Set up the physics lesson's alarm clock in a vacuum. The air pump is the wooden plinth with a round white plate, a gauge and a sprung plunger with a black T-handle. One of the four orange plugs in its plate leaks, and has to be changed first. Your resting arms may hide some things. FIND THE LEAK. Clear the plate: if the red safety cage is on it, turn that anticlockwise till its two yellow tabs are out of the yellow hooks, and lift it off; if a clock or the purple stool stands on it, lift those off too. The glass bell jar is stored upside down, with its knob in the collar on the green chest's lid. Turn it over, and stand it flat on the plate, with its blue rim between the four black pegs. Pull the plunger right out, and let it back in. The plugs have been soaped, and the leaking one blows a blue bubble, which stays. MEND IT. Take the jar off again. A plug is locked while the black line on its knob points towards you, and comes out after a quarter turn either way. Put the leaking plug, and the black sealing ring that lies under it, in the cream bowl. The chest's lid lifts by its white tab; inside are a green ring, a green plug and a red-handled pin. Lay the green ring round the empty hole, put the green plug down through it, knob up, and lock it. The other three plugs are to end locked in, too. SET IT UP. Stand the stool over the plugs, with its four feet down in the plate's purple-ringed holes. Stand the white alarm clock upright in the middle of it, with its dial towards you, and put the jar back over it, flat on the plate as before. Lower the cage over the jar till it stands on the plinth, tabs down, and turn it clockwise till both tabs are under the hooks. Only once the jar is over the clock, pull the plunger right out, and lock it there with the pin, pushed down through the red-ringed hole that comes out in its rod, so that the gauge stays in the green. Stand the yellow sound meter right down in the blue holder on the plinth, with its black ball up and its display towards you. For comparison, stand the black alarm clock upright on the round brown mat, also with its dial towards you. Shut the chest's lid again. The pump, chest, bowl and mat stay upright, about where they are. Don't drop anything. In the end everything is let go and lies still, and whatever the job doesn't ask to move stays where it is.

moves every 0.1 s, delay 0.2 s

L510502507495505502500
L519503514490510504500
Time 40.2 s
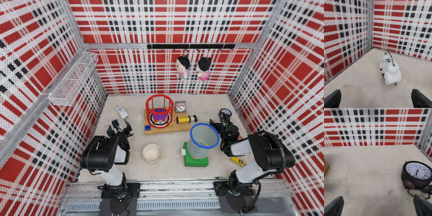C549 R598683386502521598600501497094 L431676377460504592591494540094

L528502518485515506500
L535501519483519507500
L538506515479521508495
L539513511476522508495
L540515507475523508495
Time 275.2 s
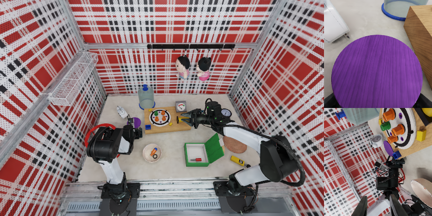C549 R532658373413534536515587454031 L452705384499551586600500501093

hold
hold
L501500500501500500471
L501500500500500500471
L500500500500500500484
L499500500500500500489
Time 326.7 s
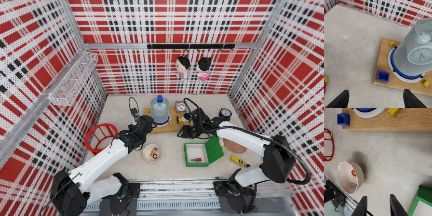C549 R529677351442580517581554523032 L471660363488557581595482527073

R506507491503490490500 L465519464491487505506
R507508490503489489500 L463520462491486506506
R507508489503488488500 L459521457491485507500
R506507491502490490500 L465516464493488507500
R507507491502490490496 L463516464494487508500
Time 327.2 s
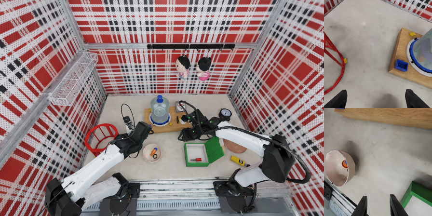C549 R531680347449585513582543537032 L462666350477565573589484543078

R508507490503489489500 L460516463494486509500
R508507488503487488500 L455517459494485511500
R507506491502490490500 L461513466495488510500
R509506491502489490500 L459513468496488511500
R510507490502488489500 L456514468497488512500
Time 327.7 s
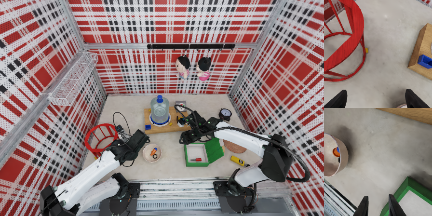C549 R532681344456589511580534549029 L453670340467568566583487554078

R510507488502486488500 L452517465496486513500
R511508485502483487500 L452520471497487513500
R514509484503481485500 L454522479497488512500
R516509482503479484500 L466516486497492511500
R517509482502478483500 L480507492497497510500
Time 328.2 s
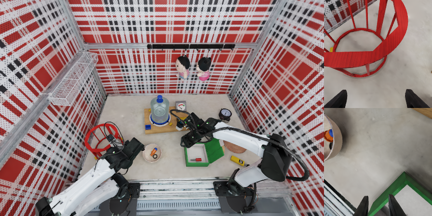C549 R534683340464593508574524562029 L441677331456567560575490566078

R518508483502477483500 L490500496498501508500
R519508484502476482500 L490499495498501508500
R520508483501476482500 L490500494497500508500
R521508484501476482500 L490500493497500508500
R522508484500476483500 L491501493497500507500
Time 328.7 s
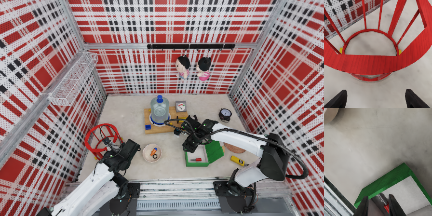C549 R538686334478597504557509582029 L436679330451566558572492569078

R522507485499476483500 L492501494497500505500
R523508484499476483500 L495501496498500503500
R523508485498475482500 L498500498
R523510485498476483500
R523512487497478483500
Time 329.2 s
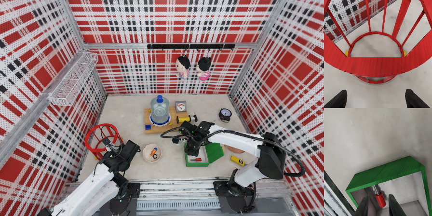C549 R543689330492600503532500595029 L434680329448564557572498569078

R521510488497483486500
R520512489497487488500
R519512490496491489500
R518514490496493490500
R516514491496494491500
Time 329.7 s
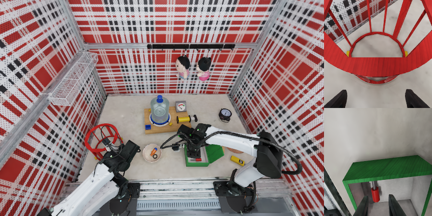C549 R546691328503600503509496600029 L434680329447564556572499569078

R516514490496495491500
R514512491497496492500
R512509492497497493500
R511507493497498494500
R511506493497498494500
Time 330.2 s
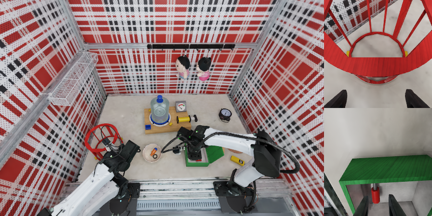C549 R548694327506600503504497600029 L434680329447564556572499569078

R512506493497499494500
R512506492497499494500
R512506492497499493500
R511504493497499494500
R508502495497499496500
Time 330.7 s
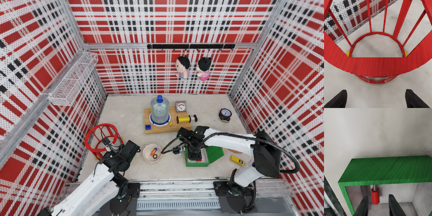C549 R548695327507600503503497600029 L434680329447564556572499569078

R507500496498500497500
R504500498
R502500499
hold
hold
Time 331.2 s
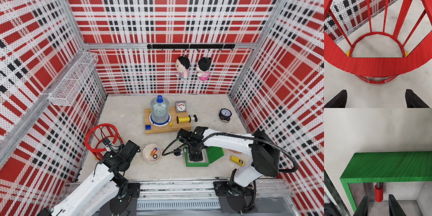C549 R550696325511599501502499600029 L434680329447564556572499569078

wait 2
L497504504
L494509507500498500500
L493511510
L495510513
L498508515501503499500
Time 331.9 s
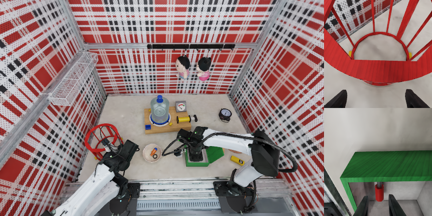C549 R551696325512599500502500600029 L431682329444564553569501573078

L498506515502504499500
L500504514502505499500
L500503513502505498500
L502501512502504498500
L503500510502504499500
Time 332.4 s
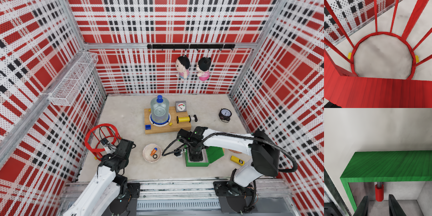C549 R551696325512599500502500600029 L428686331443564552568501573078

L504499509502504499500
L503499506502503499500
L502499505502502499461
L502499504502502499461
L502499504502501499480
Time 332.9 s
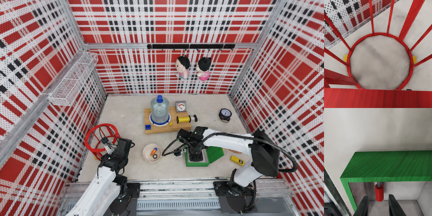C549 R551696325512599500502500600029 L429686333445564553570501571060

L502499503501501499489
L502499503501501499489
L502499503501501499489
L501499502
L501499502
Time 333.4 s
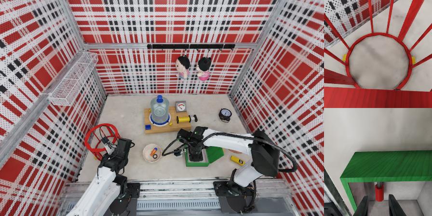C549 R551696325512599500502499600029 L429686334446564554571500571051

L501493501
L501488501
L501479501
L501470500
L499473500
